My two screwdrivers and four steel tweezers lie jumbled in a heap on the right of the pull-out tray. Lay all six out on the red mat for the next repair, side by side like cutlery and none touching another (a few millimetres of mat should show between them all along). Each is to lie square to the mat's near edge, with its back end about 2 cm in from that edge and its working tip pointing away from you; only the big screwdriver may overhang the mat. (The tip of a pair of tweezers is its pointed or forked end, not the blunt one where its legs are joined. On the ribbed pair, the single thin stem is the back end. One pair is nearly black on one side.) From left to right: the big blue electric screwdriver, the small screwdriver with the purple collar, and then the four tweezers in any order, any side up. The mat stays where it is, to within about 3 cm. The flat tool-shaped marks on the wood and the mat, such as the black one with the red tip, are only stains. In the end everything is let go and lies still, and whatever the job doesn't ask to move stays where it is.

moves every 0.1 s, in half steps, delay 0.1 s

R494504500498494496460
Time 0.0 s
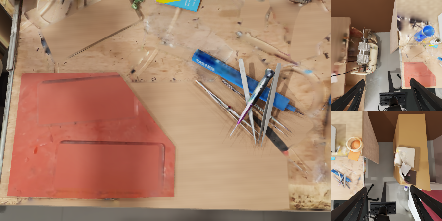C573 R615602316499588547600503497095 L394602321501588548600500497095

R486508499497488492460
R462526499493464480460
R440542498488442471478
R419554496485416459487
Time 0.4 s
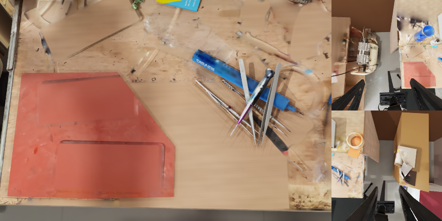C573 R611605316498590543600499506041 L394602321501588548600500497095

R410556496486402451500
R406558497486390449500
R406562499486386451500
R408566505485382455500
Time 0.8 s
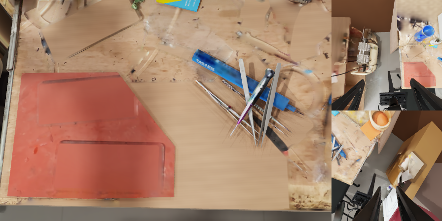C573 R594615314497595532581484556034 L394602321501588548600500497095

R406574505483380457500
R402574505483376461500
R400572503483374465500
R398572501482372471500
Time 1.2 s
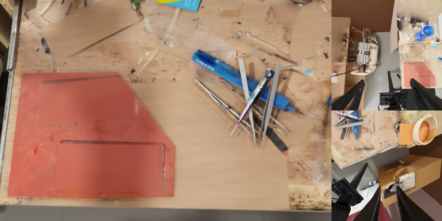C573 R577627314499598521530480593034 L394602321501588548600500497095

R398572499480372475500
R396572497480370479500
R392566498479368485500
R396554497481378493500
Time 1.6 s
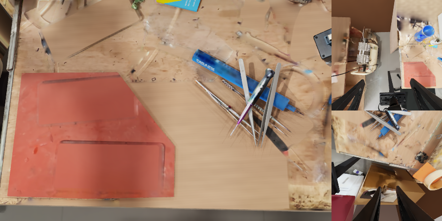C573 R561640314504600509466493594034 L394602321501588548600500497095

R404544497482388499500
R431532493484414501500
R449520492486434503500
R471508490488458503500
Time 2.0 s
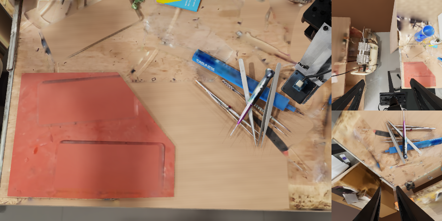C573 R548649315503600503425500566034 L394602321501588548600500497095

R483500489490474503500
R489498489492484503500
R493498486492490501500
R493498488492492501500
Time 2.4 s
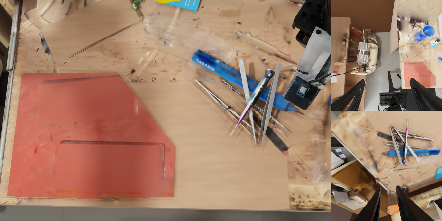C573 R546649315502600502418500557034 L394602321501588548600500497095

R493498488494494500500
R497500486494494498500
R501502486494496498500
R503502490494498498500
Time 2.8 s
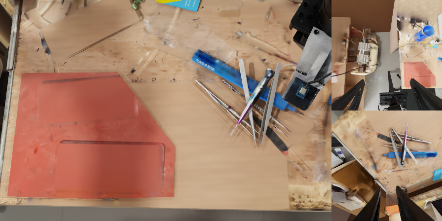C573 R544649315501600501416500555034 L394602321501588548600500497095

R504500496
hold
hold
hold
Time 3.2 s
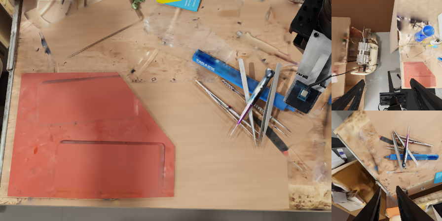C573 R545649313501600498416502554034 L394602321501588548600500497095

hold
R492506497506496498481
R483514489508492497481
R458536473520478495490
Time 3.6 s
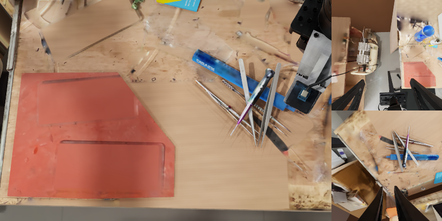C573 R544649313501600498415502553021 L394602321501588548600500497095

R441556458529466490500
R433562455537460487500
R429552467541462491500
R447532494536476497500
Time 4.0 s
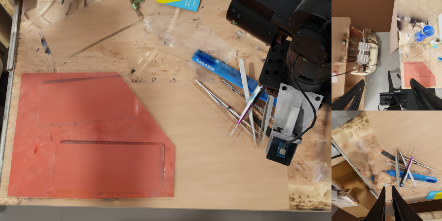C573 R535658302507600506406504535016 L394602321501588548600500497095

R469522508530488500500
R487514519520496499500
R499512518514500497500
R503510516510502497500
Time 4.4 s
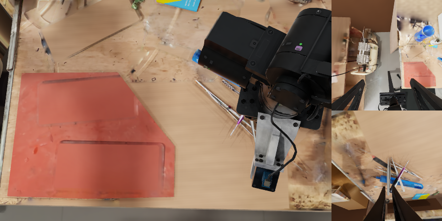C573 R529661301505598517403501526016 L394602321501588548600500497095

R505508512510502497500
R505508512508502497500
R505508510508502497500
R504508506506502498500
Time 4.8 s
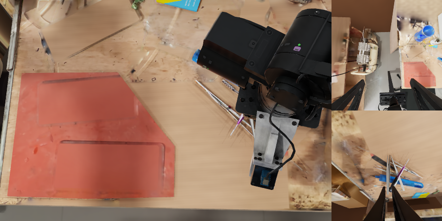C573 R529661302506598519403500526016 L394602321501588548600500497095

R504506504
hold
hold
hold
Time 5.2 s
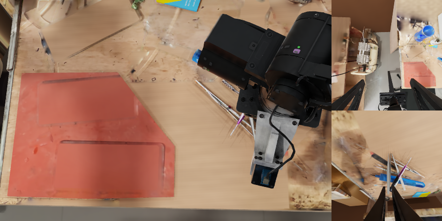C573 R530662303507597522403501526016 L394602321501588548600500497095

hold
R500502496
hold
R498510498500502500500
R496518500504504500500
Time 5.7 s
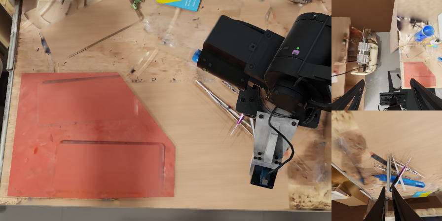C573 R530662303507597522404501527016 L394602321501588548600500497095

R496532502
R494540502
R494540504
R492536507
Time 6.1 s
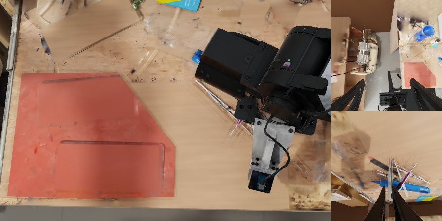C573 R530667302509597522404502528016 L394602321501588548600500497095

R490526507504500506500
R490520507504500506500
R494514504
R494510504
